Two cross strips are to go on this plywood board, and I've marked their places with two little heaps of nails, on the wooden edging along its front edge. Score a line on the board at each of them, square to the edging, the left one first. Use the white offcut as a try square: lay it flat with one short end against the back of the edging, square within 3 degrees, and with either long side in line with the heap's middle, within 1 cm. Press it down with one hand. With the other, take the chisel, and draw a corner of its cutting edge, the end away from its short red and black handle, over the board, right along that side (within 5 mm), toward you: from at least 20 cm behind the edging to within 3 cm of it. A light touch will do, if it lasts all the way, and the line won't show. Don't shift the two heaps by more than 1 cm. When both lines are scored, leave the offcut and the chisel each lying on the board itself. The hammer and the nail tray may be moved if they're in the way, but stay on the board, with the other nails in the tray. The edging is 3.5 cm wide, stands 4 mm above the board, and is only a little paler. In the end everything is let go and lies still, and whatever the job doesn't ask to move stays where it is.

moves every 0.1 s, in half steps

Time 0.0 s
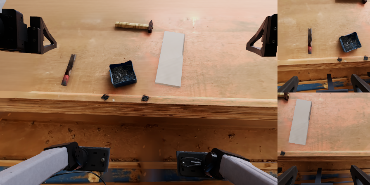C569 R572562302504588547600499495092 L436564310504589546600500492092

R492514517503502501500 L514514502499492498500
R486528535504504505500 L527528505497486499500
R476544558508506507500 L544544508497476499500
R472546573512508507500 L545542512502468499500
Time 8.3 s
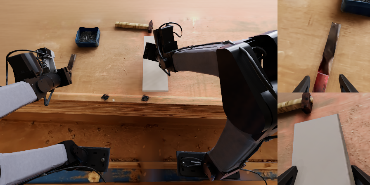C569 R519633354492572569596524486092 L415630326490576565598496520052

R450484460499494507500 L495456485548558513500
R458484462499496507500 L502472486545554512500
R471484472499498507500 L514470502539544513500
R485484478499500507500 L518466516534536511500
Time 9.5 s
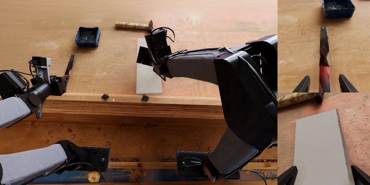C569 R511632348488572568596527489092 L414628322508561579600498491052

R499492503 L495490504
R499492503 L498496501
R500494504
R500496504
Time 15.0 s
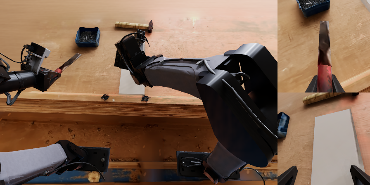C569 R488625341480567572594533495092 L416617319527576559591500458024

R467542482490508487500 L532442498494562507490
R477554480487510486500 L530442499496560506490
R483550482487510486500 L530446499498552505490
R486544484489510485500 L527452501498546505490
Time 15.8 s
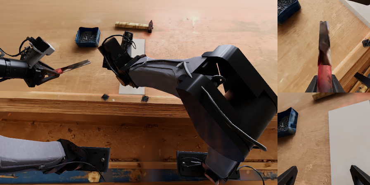C569 R477625339480567571594534494092 L420611316542584535569495428024

R521546492491508485500 L502472519514506502490
R520546491491506485500 L501470522514504502490
R518540491491506486500 L500472520513504500490
R512522492496504491500 L501476517511502499490
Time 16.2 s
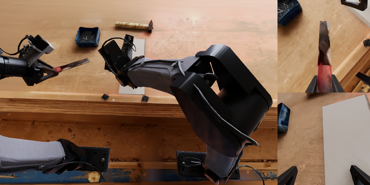C569 R479629338485570570595530491092 L419609318541584536568498427024

R506512495497502495500 L505484511510502498490
R505512496 L507490506507502497490
R503512496 L506492504
R502510495 L504494503
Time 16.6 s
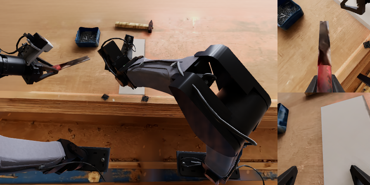C569 R479629338487570570595528490092 L420608319543582538567499426024

R502510495 L501496502
R502510495
R502510495
R502510495
R502510495
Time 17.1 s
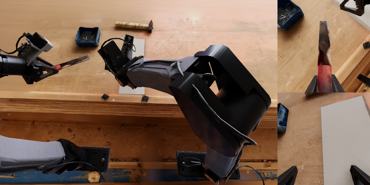C569 R479629338487570570595528490092 L420608319543582538567499426024

R502510495
R503510496
R502510495
R503508496
R503508496
R505488496
R505468496
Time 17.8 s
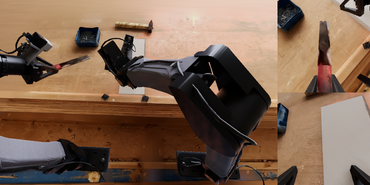C569 R479629338487570570595528490092 L420607319543582539567500426024

R505452497
R507436497
R526438503
R544438508503498507500
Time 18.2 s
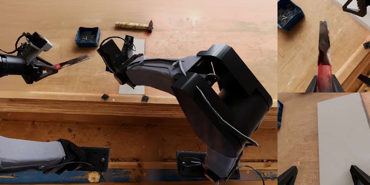C569 R481629336490574566597524489092 L420607319543582539567500426024

R568440517506498508500
R592442525508498507500
R583446530511496508500
R564450527513494509500
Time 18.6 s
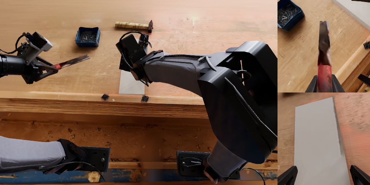C569 R497631337493578562597521485092 L420608319543582539567500426024

R525456524518492509500
R495446527524492513500
R477446531527492516500
R478460528525494515500
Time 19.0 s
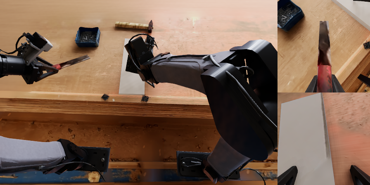C569 R501634337493578562597521486092 L420608319543582539567500426024

R481472525522494514500
R482482524519494513500
R485482520516496510500
R488482517513496509500
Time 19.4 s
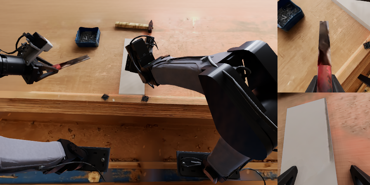C569 R500633339490575565596524487092 L420608319543582539567500426024

R491482513511496508500
R490484511510496506500
R492484511510496506500
R492484511510496506500
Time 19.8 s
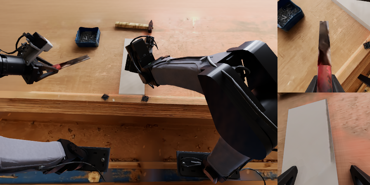C569 R499633339489574566596525488092 L420608319543582539567500426024

R494484510507498506500
R494484507506498504500
R494486507504498505500
R494486507
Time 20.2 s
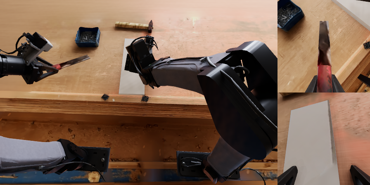C569 R499633340488573567596526489092 L420608319543582539567500426024

R495486504
R497486504
R500488504
R500488504
R500488504
R500488504
R500488504
R500490504
R499490503
R499490503
R499490503
R499490503
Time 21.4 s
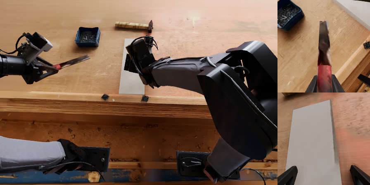C569 R498633340486573567596527490092 L420608319543582539567500426024

R500490504
R500492504
R499492503
R501494502
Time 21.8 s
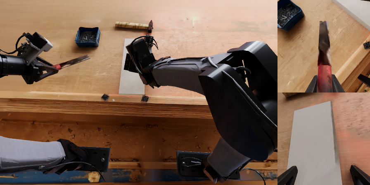C569 R498632340486573567596527491092 L420608319543582539567500426023

R501496502
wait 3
R494500501
R487500502
R477498502502502499500
R471498505
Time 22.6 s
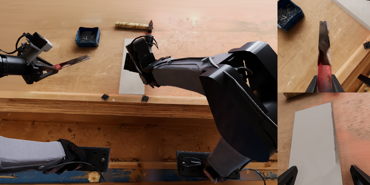C569 R497631340486572568596528491092 L420608319543582539567500426023

R457498503
R451502499
R448516493496504497500
R455532488493506494500
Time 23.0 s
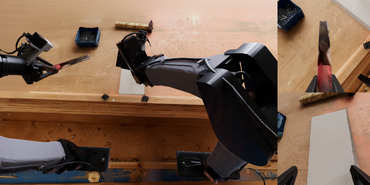C569 R490626341482568571595531493092 L420608319543582539567500426023

R470542488489506492500
R476544487489506492500
R479540488491506491500
R478538491491506491500
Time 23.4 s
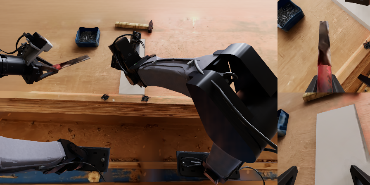C569 R484626340483568571595531493092 L420608319543582539567500426023

R477538489491504491500
R487540491491504491500
R490540489491504491500
R489540490491504491500
